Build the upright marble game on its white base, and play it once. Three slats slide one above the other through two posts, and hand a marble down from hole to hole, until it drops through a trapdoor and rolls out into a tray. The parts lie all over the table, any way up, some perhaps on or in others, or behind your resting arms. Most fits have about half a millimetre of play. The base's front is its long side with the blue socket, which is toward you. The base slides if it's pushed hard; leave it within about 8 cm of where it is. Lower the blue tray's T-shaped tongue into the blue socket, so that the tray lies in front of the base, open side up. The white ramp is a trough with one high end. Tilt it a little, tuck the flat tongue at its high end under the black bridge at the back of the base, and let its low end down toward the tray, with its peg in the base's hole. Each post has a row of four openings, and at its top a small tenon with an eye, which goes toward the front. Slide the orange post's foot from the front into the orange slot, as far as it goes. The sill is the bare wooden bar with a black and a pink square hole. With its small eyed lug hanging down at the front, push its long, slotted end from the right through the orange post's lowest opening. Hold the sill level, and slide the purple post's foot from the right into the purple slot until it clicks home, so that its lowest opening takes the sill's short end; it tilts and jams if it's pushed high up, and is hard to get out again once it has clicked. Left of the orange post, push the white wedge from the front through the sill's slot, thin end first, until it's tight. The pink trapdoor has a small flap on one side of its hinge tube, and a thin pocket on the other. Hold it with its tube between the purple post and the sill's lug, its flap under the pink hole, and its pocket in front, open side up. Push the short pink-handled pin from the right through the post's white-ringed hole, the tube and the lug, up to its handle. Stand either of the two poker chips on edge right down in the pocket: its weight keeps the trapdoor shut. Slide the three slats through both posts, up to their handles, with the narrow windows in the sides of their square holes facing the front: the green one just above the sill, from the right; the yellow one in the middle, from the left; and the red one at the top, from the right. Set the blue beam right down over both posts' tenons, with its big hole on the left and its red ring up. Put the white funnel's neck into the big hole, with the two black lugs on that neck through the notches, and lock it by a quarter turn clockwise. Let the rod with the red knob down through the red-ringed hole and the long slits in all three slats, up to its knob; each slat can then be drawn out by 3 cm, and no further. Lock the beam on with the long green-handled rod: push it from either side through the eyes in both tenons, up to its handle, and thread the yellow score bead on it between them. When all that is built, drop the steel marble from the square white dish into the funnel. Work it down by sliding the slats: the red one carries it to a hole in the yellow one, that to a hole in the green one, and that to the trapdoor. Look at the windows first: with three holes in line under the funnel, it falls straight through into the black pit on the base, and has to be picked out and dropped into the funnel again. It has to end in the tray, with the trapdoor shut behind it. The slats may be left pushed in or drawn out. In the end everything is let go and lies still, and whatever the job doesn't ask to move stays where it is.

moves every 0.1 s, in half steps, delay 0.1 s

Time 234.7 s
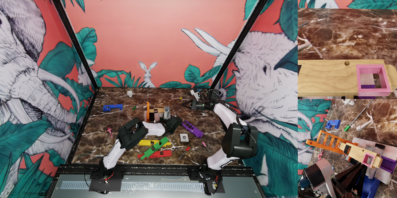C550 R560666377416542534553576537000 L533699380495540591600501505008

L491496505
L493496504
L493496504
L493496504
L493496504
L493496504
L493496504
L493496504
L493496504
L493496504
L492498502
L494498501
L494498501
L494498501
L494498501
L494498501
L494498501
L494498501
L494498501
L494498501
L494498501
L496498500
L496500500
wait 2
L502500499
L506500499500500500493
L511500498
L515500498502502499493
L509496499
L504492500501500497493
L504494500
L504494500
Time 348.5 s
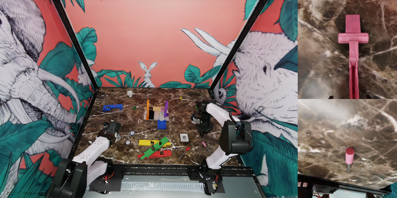C550 R596695334519592467588499547037 L436713337473587541585502552033

L496516514
L500510512
L501506509
L501502506
L500502504
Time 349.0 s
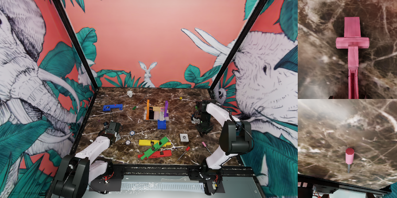C550 R596695334519592467588499547037 L435715338473587541585502552033

hold
hold
hold
hold
hold
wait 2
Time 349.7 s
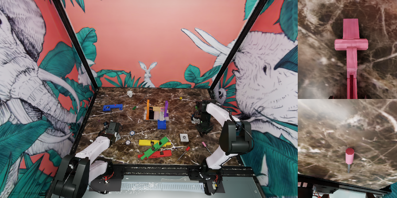C550 R596695334519592467588499547037 L435715338474587542585501552033

hold
hold
L502500499
L503498501
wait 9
L499496503
L499496503
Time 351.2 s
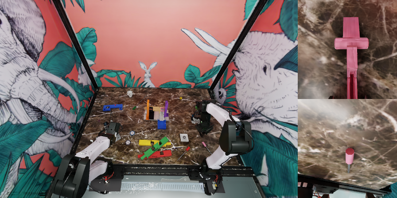C550 R596695334519592467588499547037 L435715338474587542585501552033

L500496504
L500496504
L500496504
L499496503
L499496503
L499496503
L499496503
L499496503
L499498503
hold
hold
L497498502
L494498501
L494498501
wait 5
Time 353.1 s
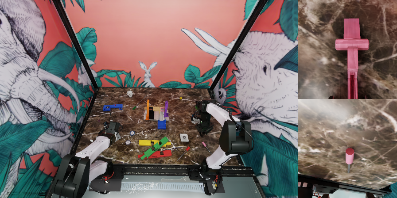C550 R596695334519592467588499547037 L435715338474587541585501552033

hold
hold
L503500501500500500467
L503500501502500499467
L503502501502500499487
